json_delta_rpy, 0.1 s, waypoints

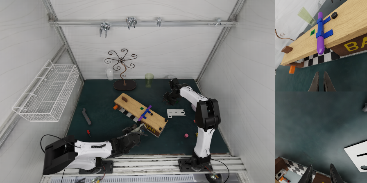R 430 -178 81, 19 31 -93, -61 -70 -36, 30. L 215 70 117, 87 -29 -39, -48 -60 -64, 7. Camera -135 66 887, 64 -2 -76, -2 -100 1

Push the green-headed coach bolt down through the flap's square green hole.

{"right": {"position": {"x": 32.5, "y": -74.7, "z": -11.8}, "rotation": {"roll": -18.7, "pitch": -3.1, "yaw": -14.8}, "grip": 0.33}, "left": {"position": {"x": 0.0, "y": 0.0, "z": -0.1}, "rotation": {"roll": 0.1, "pitch": 0.0, "yaw": -0.2}, "grip": 0.07}}
